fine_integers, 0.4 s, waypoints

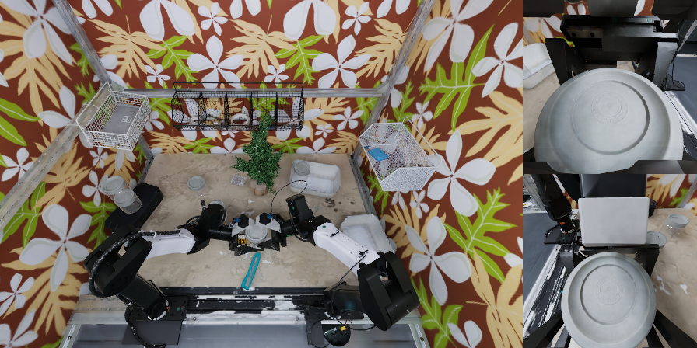R 213 -53 145, 1 86 -51, 100 -3 -3, 77. L 215 -33 121, 0 -94 -35, -100 0 1, 90. Camera -119 -57 906, 63 0 -78, -1 -100 0
21275,-5298,14546,-16204,-15495,-8975,7661,21496,-3250,12121,14693,-14635,10135,9040

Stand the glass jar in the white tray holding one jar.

22498,-8811,15371,-17200,-14603,-9824,6002,21404,-257,11317,14852,-14578,10057,9048
